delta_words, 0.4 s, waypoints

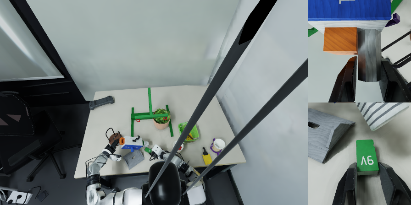R -33 1013 351, -75 50 43, 49 -1 87, 26. L -249 873 373, 38 29 88, -54 84 -5, 24. Camera 1023, -1 78 62, 100 1 0

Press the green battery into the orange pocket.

R close 26 L right 61 up 42 away 3 tipaway 12 ccw 1 tipleft 23 close 24
